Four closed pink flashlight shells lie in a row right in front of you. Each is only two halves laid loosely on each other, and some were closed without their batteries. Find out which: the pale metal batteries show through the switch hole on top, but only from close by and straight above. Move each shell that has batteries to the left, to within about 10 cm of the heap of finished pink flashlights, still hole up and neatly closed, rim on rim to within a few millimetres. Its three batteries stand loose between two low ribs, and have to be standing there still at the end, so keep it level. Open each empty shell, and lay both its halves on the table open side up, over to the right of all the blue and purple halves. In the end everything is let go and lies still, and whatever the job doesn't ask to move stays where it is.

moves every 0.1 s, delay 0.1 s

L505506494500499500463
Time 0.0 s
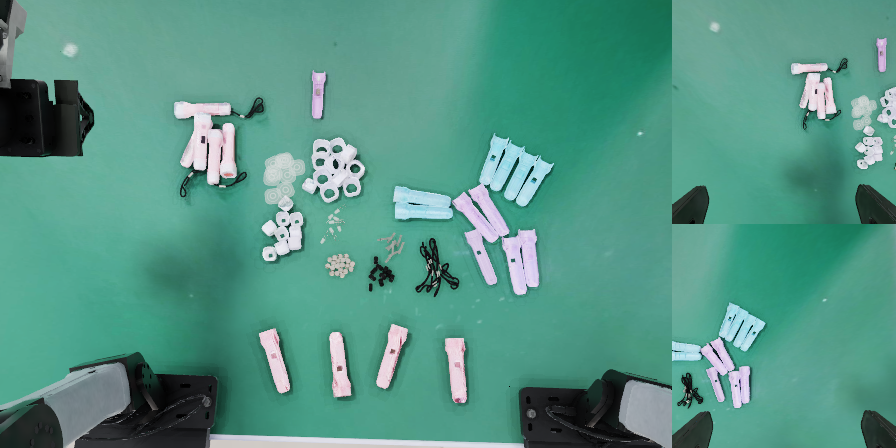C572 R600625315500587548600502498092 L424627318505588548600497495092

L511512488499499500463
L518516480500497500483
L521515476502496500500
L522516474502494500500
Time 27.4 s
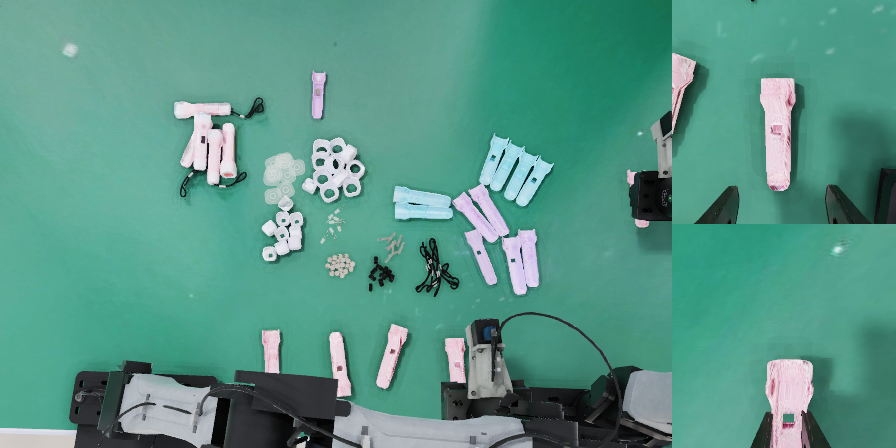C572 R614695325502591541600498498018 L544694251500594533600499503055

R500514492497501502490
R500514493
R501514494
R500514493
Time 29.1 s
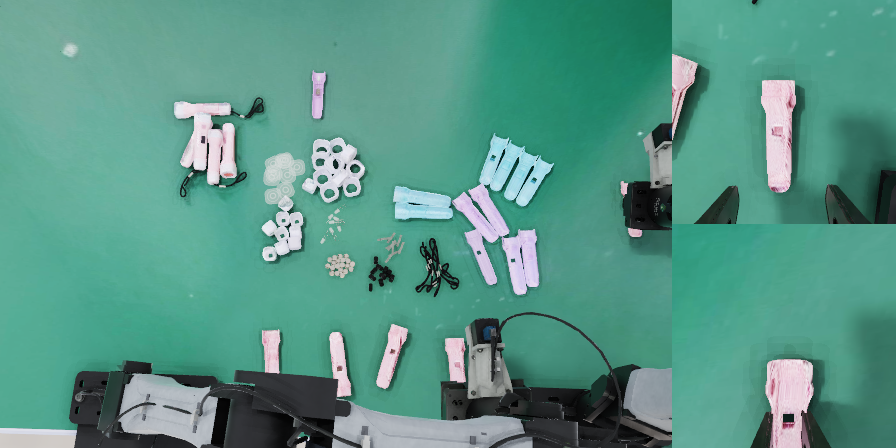C572 R614701323502592539600499497033 L544694251500594534600499503055

R499500500500500501522 L496508521
L495508524
L496505524
L497500517
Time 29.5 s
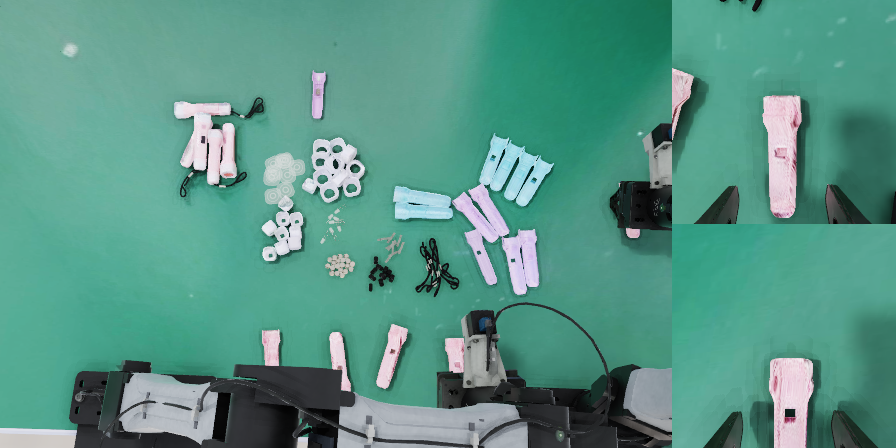C572 R614701323501592539600500497056 L543697255498594534600501503055

L498500512
L499500510
L499501511
L499501512
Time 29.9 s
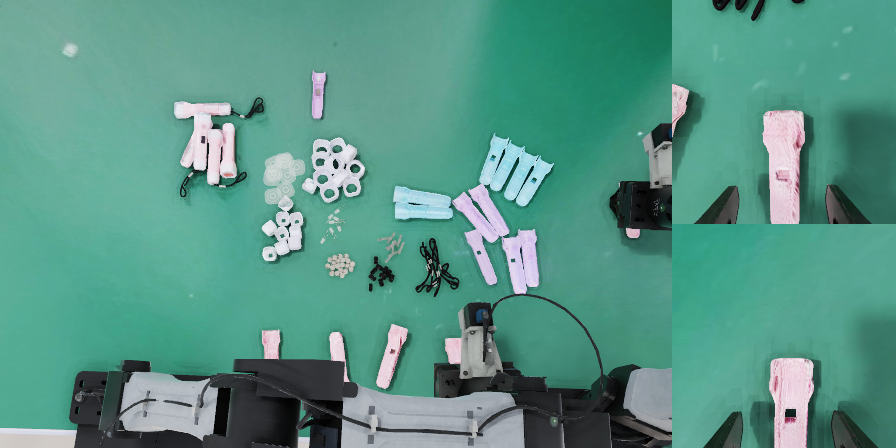C572 R614701323501592539600500497056 L543699257498594534600502502055

L498502511
L498503509
L498501508
L499499507
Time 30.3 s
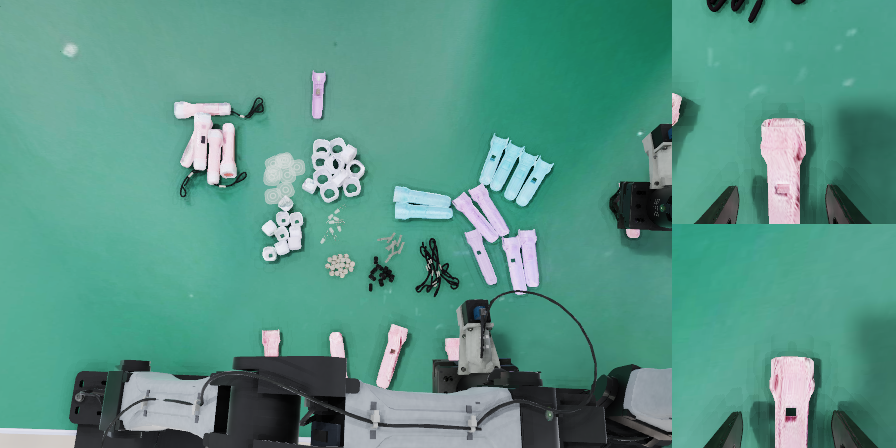C572 R614701323501592539600500497056 L543701258498594534600501502055

L498499507
L499498507
R501499501 L498498507
R501499501 L499498507
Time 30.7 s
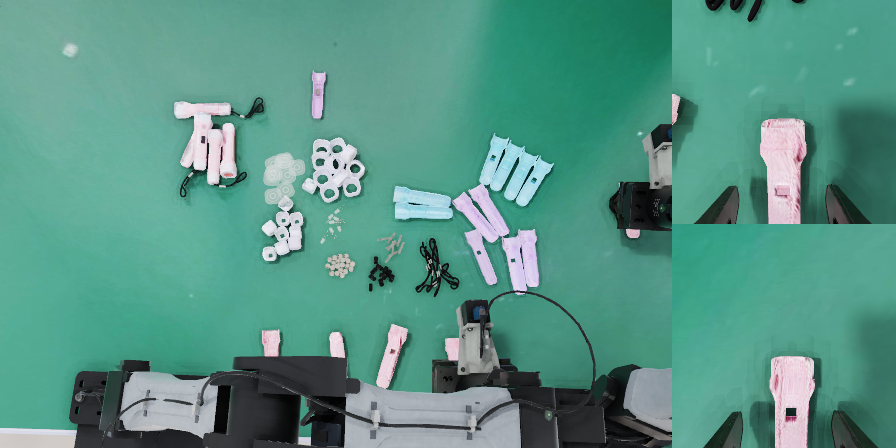C572 R614701323501592538600500497056 L543701258498594534600501502055

L499497507
L500495504
L501494502
R500499501 L501494500
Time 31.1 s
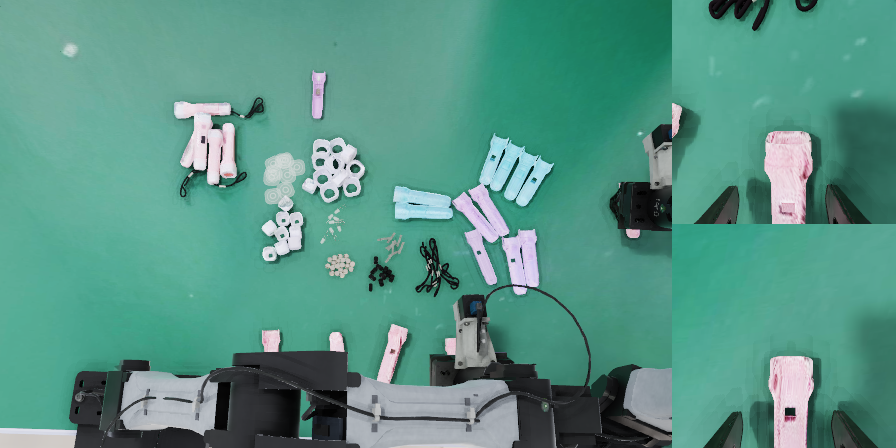C572 R614701323501592538600500497056 L542702260497594534600502502055

L502494500
R500499501 L501497500
hold
hold
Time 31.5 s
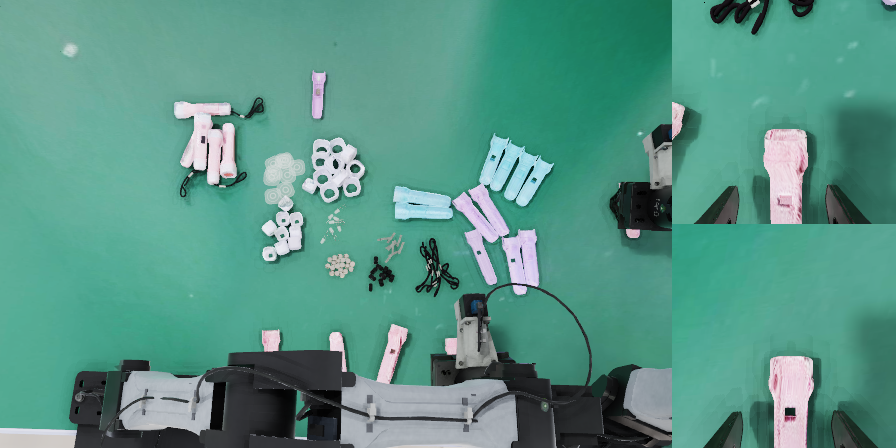C572 R614701323501592538600500497056 L542701260499594534600500502055

hold
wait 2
L500501500500500500460
L500501500500500500460
L500501500500500500476
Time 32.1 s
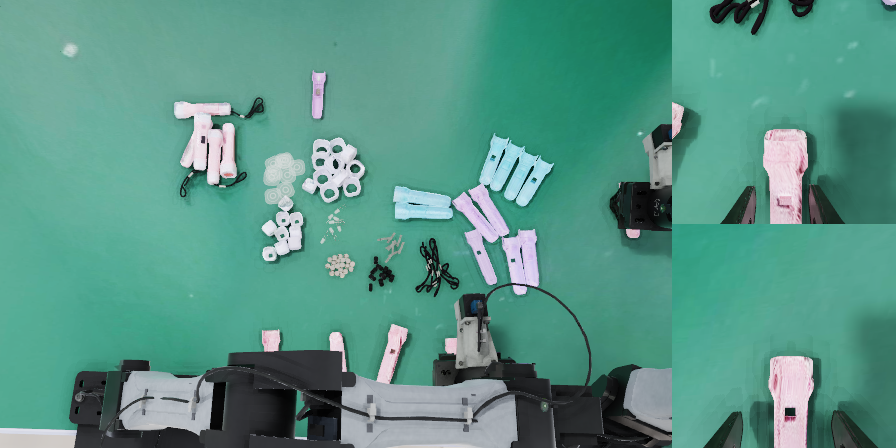C572 R614701323501592538600500497056 L542701260499594534600500502026

L500501500500500500492
L500501500500500500492
L500500500500500500492
R500489501500499501491 L500490500500500499490
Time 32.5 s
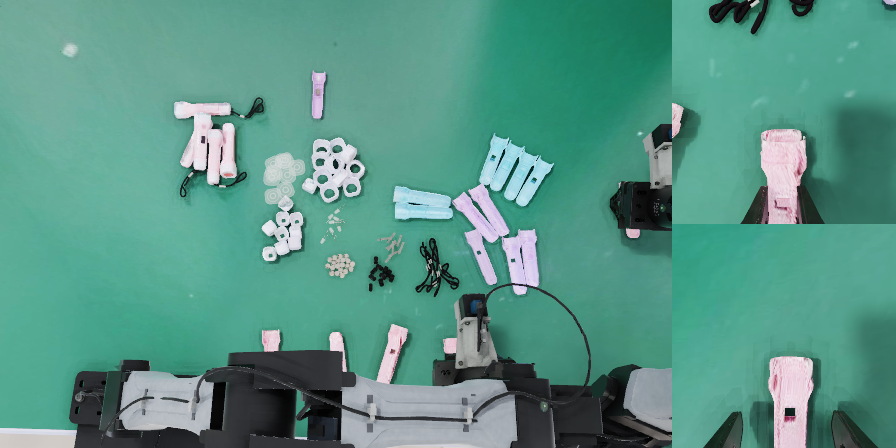C572 R614701323501592539600500497056 L542701260499594534600500502018

R499479501500499502491 L499479501500500497490
R493467502502499507500 L496468508500500489490
R487459504503499512500 L493461516501500482490
R478460504504499516500 L487463525501499478490
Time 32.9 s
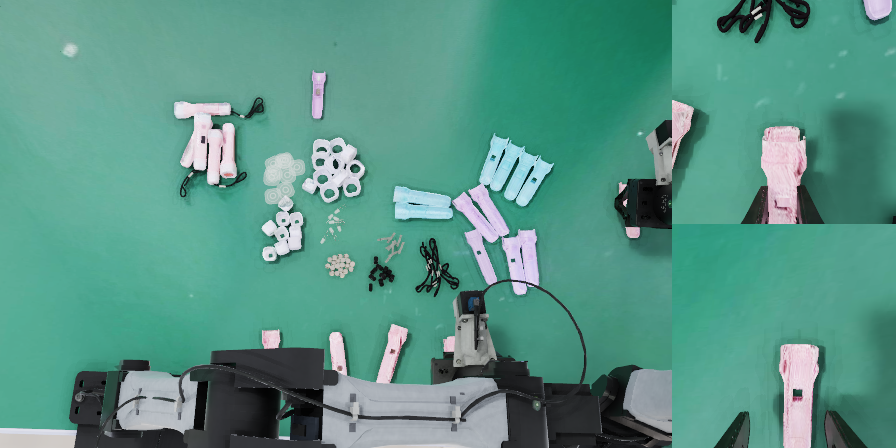C572 R612696322495594534600506498047 L542695261507594533600492502018

R470465505505499519500 L483469529501500479490
R462471503504499521500 L478478531501501481490
R458474502503499521500 L477484530501502482490
R454476502502499522500 L477487529500503482490
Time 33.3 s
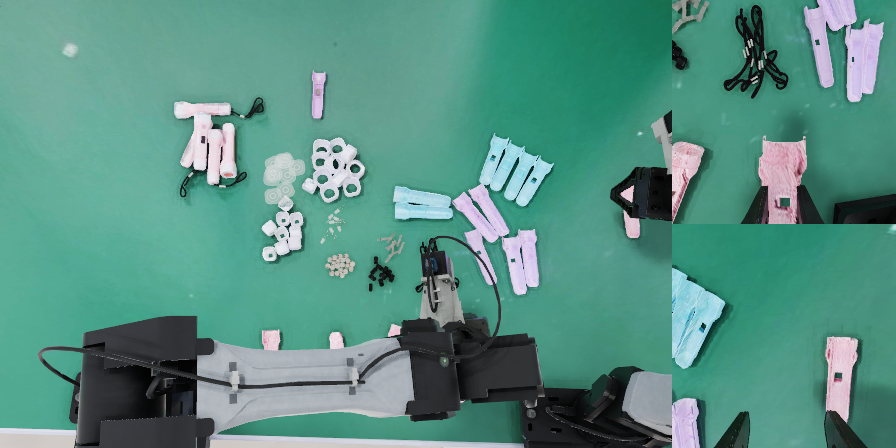C572 R604687321478591534597524499047 L538684272534587537592462505018

R452477502502499522500 L478489527499504482490
R451477501502500522500 L479489526499505481490
R451477500501500523500 L480490524499506481490
R450478498500500523500 L481491523498506481490
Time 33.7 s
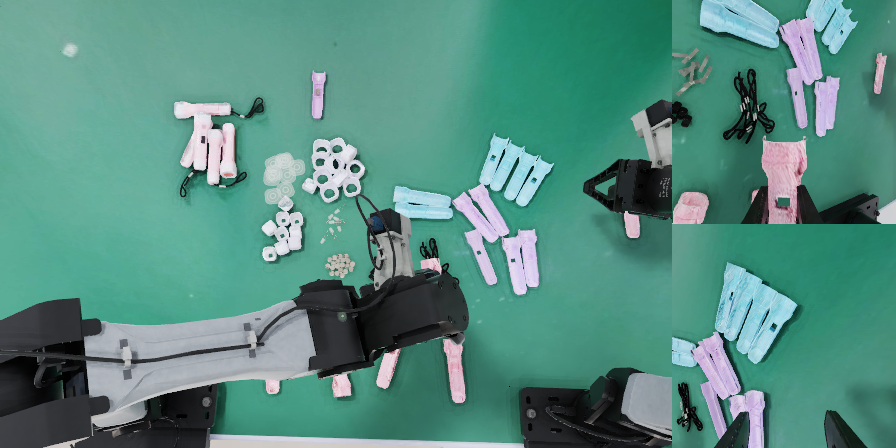C572 R591681322459584535590543501047 L531677285556573540578438505018

R450480496499500524500 L483491522498507481490
R449481494499499524500 L484492521498508480490
R449483492498499524500 L485491519498509480490
R449486489496499525500 L486491518497509480490
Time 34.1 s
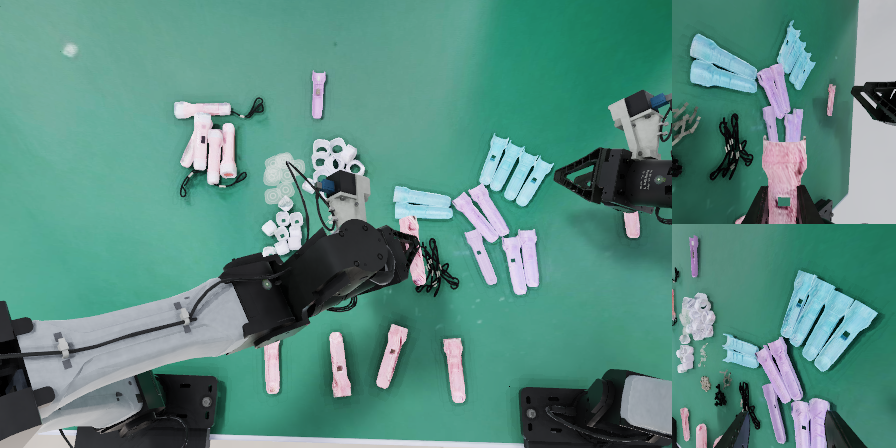C572 R577674323442573535579561503047 L524672298572554543559419504018

R449486488495499525500 L487490517497510479490
R450486487494499525500 L488490517497510478490
R450485485493499525500 L487491516497511478490
R451486484492499525500 L488494515495511479490
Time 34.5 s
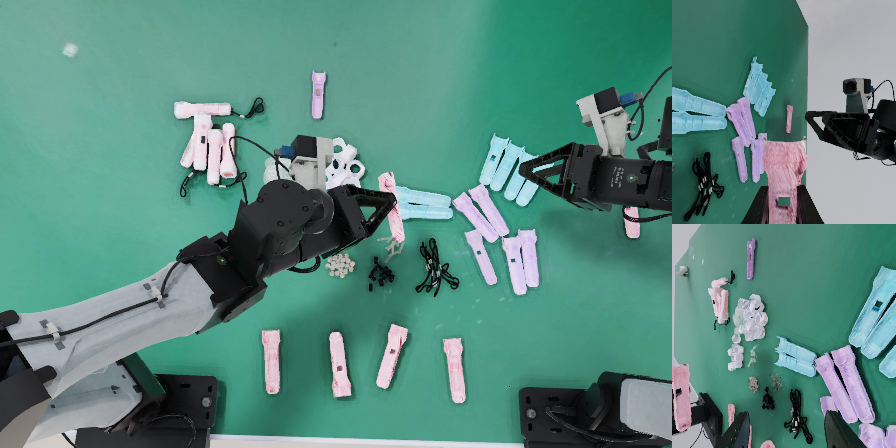C572 R563669323426558535564577507047 L517664310584530546534406499018

R452486483490499525500 L489501514493511480490
R454488482488499525500 L492505511491511483490
R455490480486498525500 L494507509490511485490
R456492480483498524500 L498509504490510489490
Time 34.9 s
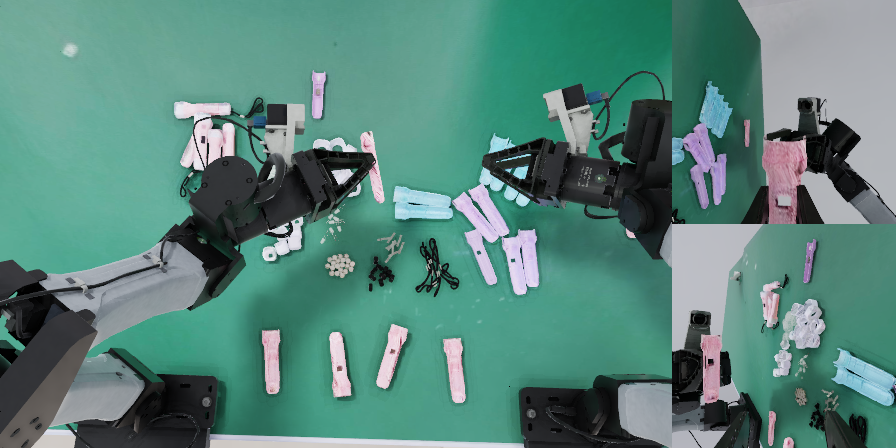C572 R548663323414537535544589514047 L512657320589505545509401493018

R457494480481497523500 L500511501491509492490
R472502482480499516500 L502513497491508496490
R476509484478499513500 L503514496492507498490
R478508488483500512500 L504513495493507500490
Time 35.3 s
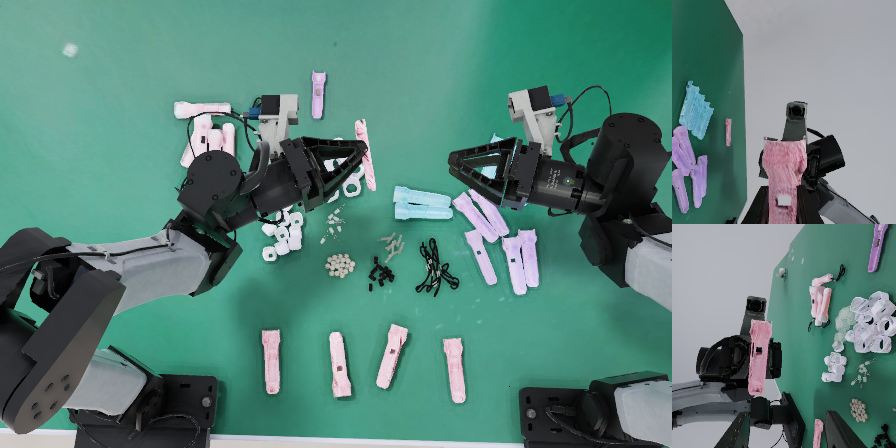C572 R536656320406518530522597513047 L510656322591497542499400496018

R476507490486499511500 L505513495494506501490
R486513492485501506500 L504513496495505501490
R489512494486502505500 L504513496495504501490
R490508496490502505500 L504510497496504501490
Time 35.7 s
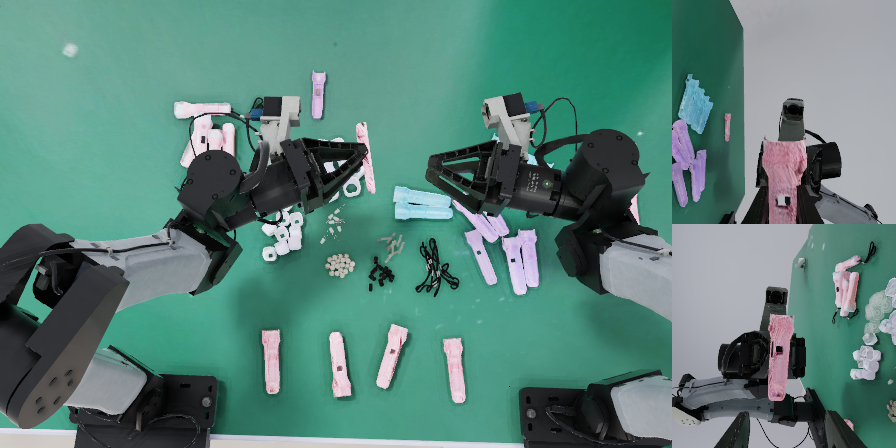C572 R529655318404508526511599508047 L511657321592498539499400499018

R488509496491502505500 L502505498498503500490
R490511496491502504500 L501502499
R492511496492502503500
R493510496492502503500 L500498501
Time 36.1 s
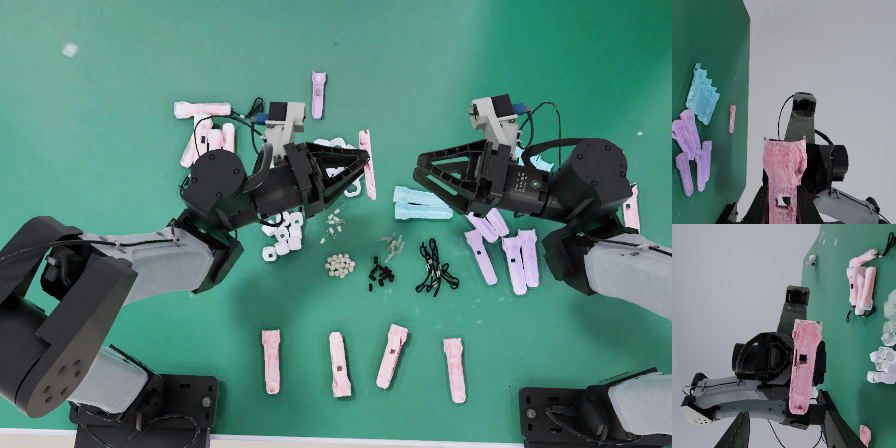C572 R525654318403503525504600506047 L511660320593500536499400502018

R493509496493502503500 L500498501
R493509496493502503500 L500498501
R496510496494503501500 L500499501
R498511497494503500500
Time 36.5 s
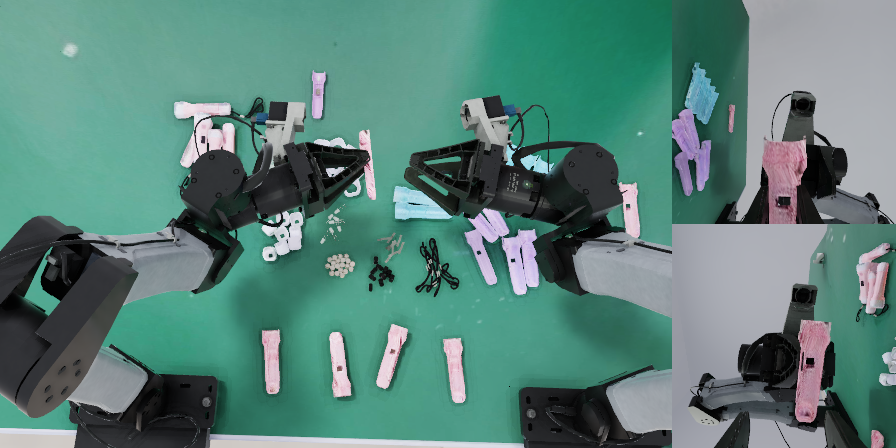C572 R522653318403499524500600504047 L511659320593500536499400502018

R500510497495503500500
R500510497496502500500
R500510497496502499500
R500511496496502499500
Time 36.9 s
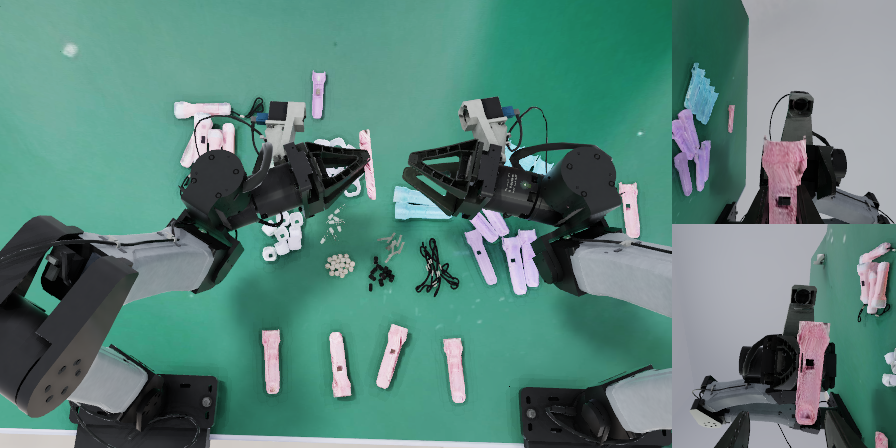C572 R522654318403499525500600502047 L511659320593500536499400502018

R500508497497502499500
R500504499
hold
hold
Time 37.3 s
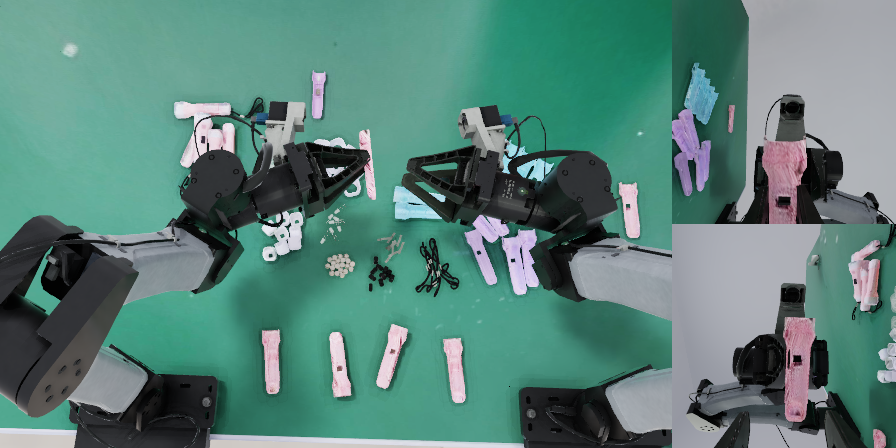C572 R522656317404500527500600500047 L511659320593500536499400502018

hold
hold
hold
hold
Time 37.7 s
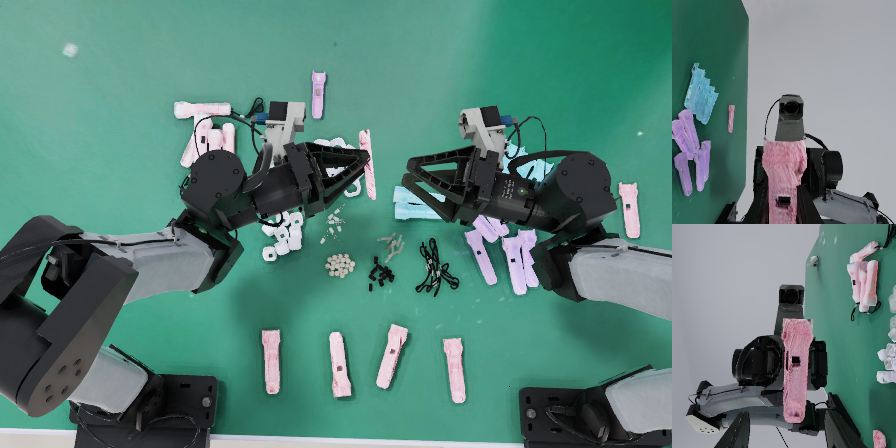C572 R522656317404501527501600499047 L511659320593500536499400502018

hold
R493501498
R487502496
R483504497499500500500
R485504500
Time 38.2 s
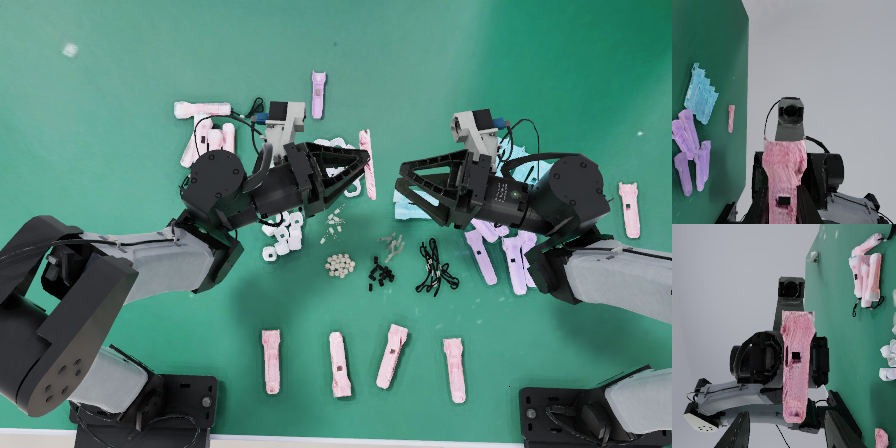C572 R519656316403501526501600499047 L511659320593500536499400502018

R487503503
R492500505
R492499506
R492497506501502500500
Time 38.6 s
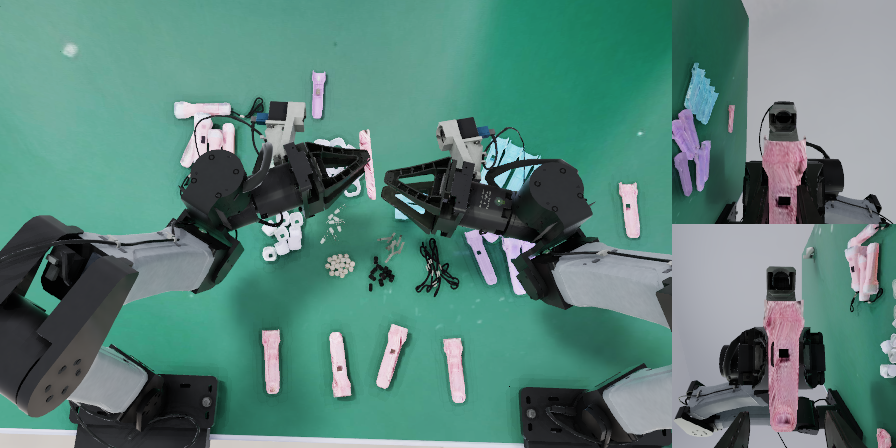C572 R515658314403503526502600497047 L511659320593500536499400502018

R490496506
R491495507
R491492508503502502500
R491493508
